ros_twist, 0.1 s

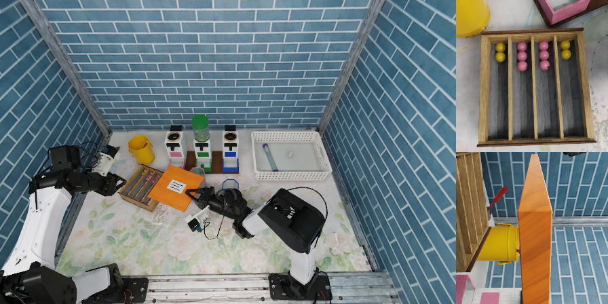R 282 72 155, 41 91 1, -1 0 100, 6. L 302 317 212, 57 -26 -78, -42 -91 -1, 47. Camera -120 -62 867, 64 -1 -77, -1 -100 0

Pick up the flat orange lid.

right_twist: {linear: {x: -0.010, y: -0.013, z: 0.002}, angular: {x: -0.01, y: 0.01, z: 0.05}}
right_gripper: {position: 0.000}
left_twist: {linear: {x: 0.016, y: 0.014, z: 0.009}, angular: {x: 0.00, y: -0.04, z: 0.05}}
left_gripper: {position: 0.049}
